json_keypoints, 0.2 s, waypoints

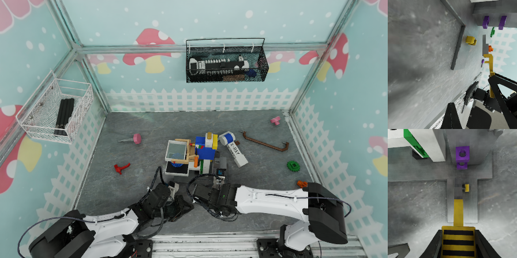R 174 -43 89, 48 1 -88, -11 -99 -7, 40. L 145 55 54, 22 -81 -55, 18 -52 84, 0. Camera -121 48 892, 63 -1 -77, -1 -100 0
{"right": {"points": [117.1, -44.1, 194.2, 177.6, -13.8, 90.7, 170.9, -72.9, 86.6]}, "left": {"points": [118.4, 151.9, 119.9, 146.6, 50.0, 62.4, 143.0, 60.4, 45.7]}}

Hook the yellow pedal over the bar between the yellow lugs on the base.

{"right": {"points": [125.2, -43.8, 183.8, 180.7, -39.0, 77.0, 178.7, -58.9, 76.9]}}
